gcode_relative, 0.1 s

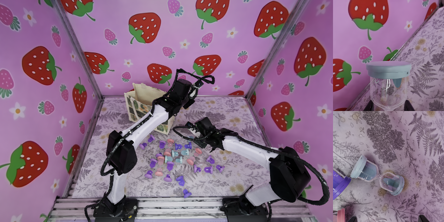R 332 -127 117, 57 6 -82, 67 -60 43, 62. L 471 -53 310, 79 -41 -45, -60 -65 -46, 32. Camera -117 67 880, 64 -1 -77, -1 -100 0

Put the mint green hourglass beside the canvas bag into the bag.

T1 G91 G1 X-3.7 Y18.0 Z2.8 A-2.2 B2.8 C4.1 S62.3
T2 G91 G1 X4.2 Y22.7 Z9.0 A-3.0 B-1.0 C1.7 S0.0
